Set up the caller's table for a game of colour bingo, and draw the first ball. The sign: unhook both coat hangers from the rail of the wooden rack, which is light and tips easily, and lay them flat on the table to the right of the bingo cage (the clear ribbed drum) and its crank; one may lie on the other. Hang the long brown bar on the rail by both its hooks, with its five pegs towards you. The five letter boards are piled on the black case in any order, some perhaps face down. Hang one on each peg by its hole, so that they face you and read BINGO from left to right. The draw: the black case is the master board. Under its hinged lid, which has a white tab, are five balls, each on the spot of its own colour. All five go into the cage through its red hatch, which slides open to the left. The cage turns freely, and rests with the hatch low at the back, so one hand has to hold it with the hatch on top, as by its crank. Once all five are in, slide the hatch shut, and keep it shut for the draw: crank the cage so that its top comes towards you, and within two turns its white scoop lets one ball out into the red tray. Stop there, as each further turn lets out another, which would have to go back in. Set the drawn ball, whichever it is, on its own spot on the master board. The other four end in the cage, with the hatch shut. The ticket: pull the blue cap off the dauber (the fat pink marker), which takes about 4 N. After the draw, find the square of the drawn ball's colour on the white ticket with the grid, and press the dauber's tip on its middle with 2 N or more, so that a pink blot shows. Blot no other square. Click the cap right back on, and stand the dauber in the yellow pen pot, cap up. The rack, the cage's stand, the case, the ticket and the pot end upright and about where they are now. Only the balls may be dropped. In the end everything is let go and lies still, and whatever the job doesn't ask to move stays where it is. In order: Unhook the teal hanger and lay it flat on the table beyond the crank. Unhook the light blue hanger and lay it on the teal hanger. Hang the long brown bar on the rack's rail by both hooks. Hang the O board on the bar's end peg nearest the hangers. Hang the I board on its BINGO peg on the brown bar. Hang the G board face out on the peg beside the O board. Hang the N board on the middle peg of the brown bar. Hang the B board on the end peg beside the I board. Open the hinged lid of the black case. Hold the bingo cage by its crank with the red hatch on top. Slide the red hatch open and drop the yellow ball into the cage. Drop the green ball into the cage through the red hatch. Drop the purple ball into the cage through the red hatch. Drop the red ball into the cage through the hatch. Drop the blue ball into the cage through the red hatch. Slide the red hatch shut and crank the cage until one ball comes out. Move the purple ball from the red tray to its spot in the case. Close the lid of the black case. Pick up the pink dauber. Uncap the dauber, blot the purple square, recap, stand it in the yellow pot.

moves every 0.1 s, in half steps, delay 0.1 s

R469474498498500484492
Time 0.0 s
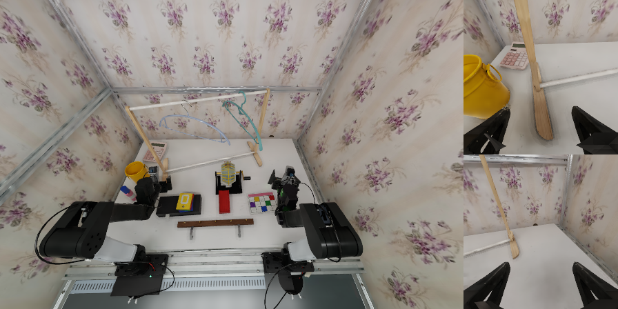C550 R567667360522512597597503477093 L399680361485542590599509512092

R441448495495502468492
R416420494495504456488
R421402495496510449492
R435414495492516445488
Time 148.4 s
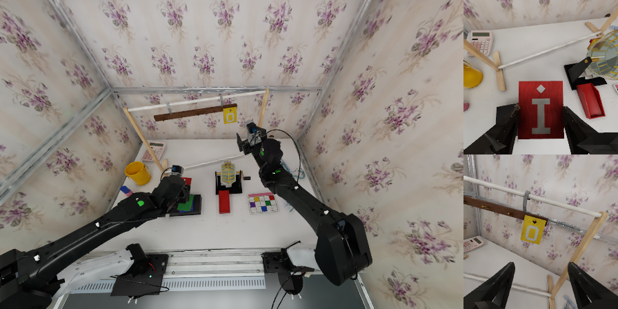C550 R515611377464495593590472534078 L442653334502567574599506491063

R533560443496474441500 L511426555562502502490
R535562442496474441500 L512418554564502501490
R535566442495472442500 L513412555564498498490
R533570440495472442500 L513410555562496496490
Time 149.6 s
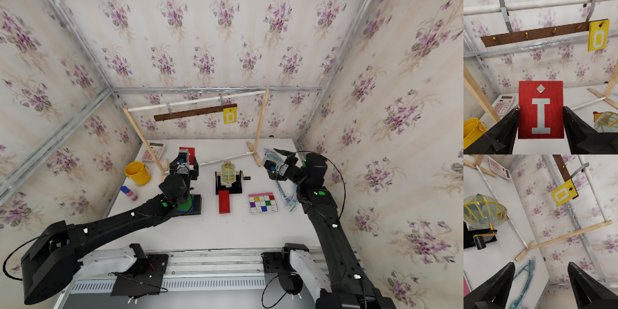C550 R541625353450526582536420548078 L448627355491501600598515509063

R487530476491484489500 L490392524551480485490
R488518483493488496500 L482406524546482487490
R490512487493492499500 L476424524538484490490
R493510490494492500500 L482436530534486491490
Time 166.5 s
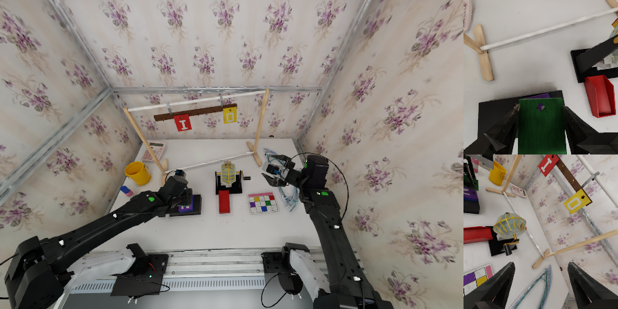C550 R535628346434529569538434565079 L441668332505580560600499493064

R457456475480484553500 L541402501512528462490
R454460472477482553500 L547400504515532456490
R453462471477482553500 L551400505516534455490
R454458472477482553500 L558392509519536452490
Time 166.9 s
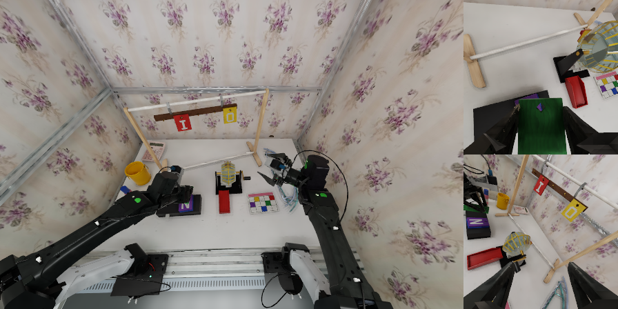C550 R531624343426520564548449572079 L444659332520576562598487484064

R456458471477482553500 L562384508523538450490
R457454472477482553500 L564378509526538447490
R459452474478484554500 L564372506528538446490
R460450475480484553500 L562368508529538444490
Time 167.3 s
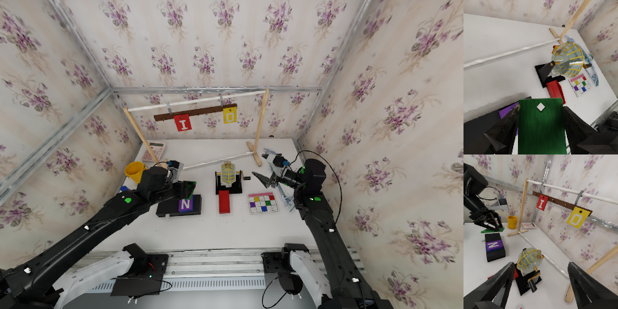C550 R523620340417506556553474581079 L451649333545565561589467469064

R463450475480486553500 L562362505530538446490
R466446475481486551500 L561360503532538444490
R469446478480488553500 L559356502532538444490
R470446482480490553500 L557356502532538444490
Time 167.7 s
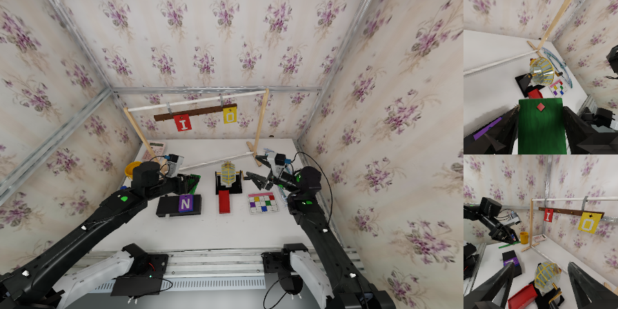C550 R516616336413494549549494587079 L458639335563550559577454456064

R472448486478492554500 L555356501532538444490
R474452489477494555500 L552356498532538444490
R477454492477494555500 L549352495533538443490
R480454492477496555505 L547352492535538444490
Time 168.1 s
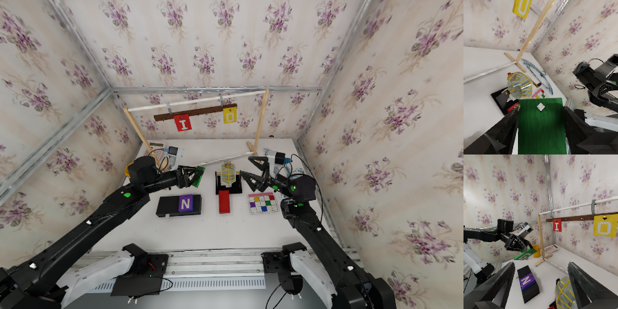C550 R508610331413477543540516590079 L467625337582526551555440442064

R482452493477496555505 L542352491535538444490
R482452493477496555500 L539352488535536444490
R482454496475498554500 L537350485536536446490
R482460502477500550500 L534350480537534447490
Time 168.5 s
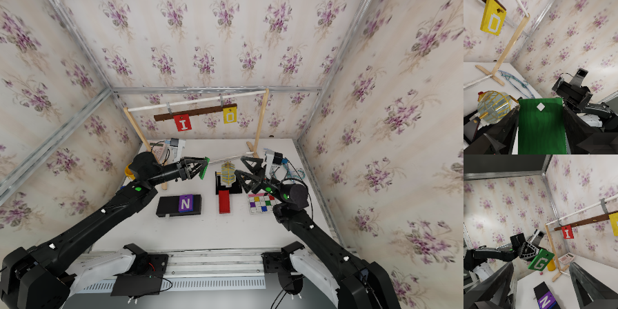C550 R502604327417461540527535590083 L475613339591502541532435431064

R485464507479502544500 L527356476536532451490
R490472513482504536500 L521372470535528458490
R489474517486506526500 L515388467531526466490
R488472519492506520500 L509406470528520471490
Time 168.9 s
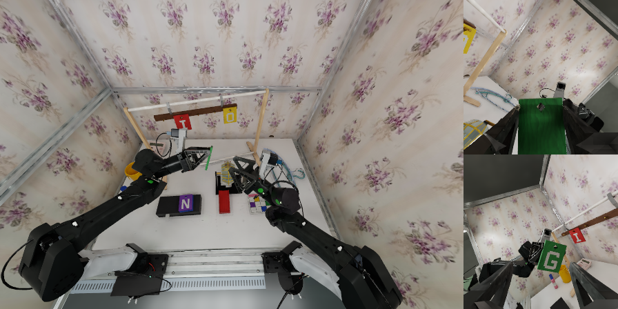C550 R497601326424451542517548586083 L481600341593479529510437423064

R486470517496506516500 L507420473525518477490
R489470517499506513500 L505434474521516481490
R490474513500506508500 L504440476518514484490
R489474511500504508500 L504446479517512486490
